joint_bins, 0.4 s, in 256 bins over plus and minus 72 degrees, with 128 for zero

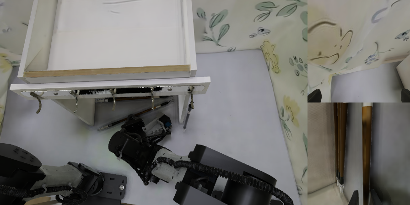R joints 72 113 45 24 35 117, 219 149 16, 72 40 -56, -48 -29 -83, 14. L joints 65 91 96 -61 49 49, 269 508 315, 84 2 -55, 1 -100 -3, 94. Camera 53 -1 721, 31 11 -94, 15 -99 -7

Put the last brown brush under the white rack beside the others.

121 136 141 123 128 128 40 128 128 128 128 128 128 255
